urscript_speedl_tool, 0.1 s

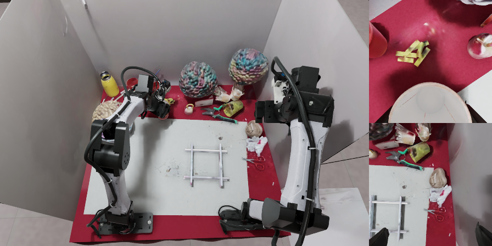R 273 625 385, 0 88 48, 100 0 0, 92. L -111 860 568, 32 85 42, 81 -1 -59, 70. Camera 931, -1 87 49, 100 1 0

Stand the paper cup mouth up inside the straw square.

speedl(in_tool([0.000, 0.000, 0.000, 0.00, 0.00, 0.00]), a=5) # right
rq_move(0) # right
speedl(in_tool([0.039, 0.020, -0.078, -0.04, -0.01, 0.03]), a=5) # left
rq_move(75) # left
